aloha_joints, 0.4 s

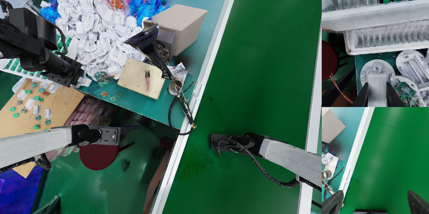R joints -12 78 98 -84 -7 -10, 276 -350 306, 44 3 -90, 0 -100 -3, 94. L joints 8 83 48 -46 -17 -61, 251 394 69, 11 31 -94, 94 -34 0, 25. Camera 74 4 442, 17 3 -99, 5 -100 -2
[0.137, 1.442, 0.841, -0.808, -0.301, -1.066, 0.27, -0.217, 1.358, 1.703, -1.472, -0.118, -0.178, 1.00]

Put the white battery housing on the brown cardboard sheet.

[0.313, 1.210, 0.713, -0.869, -0.250, -0.856, 0.00, -0.217, 1.358, 1.703, -1.472, -0.118, -0.178, 1.00]
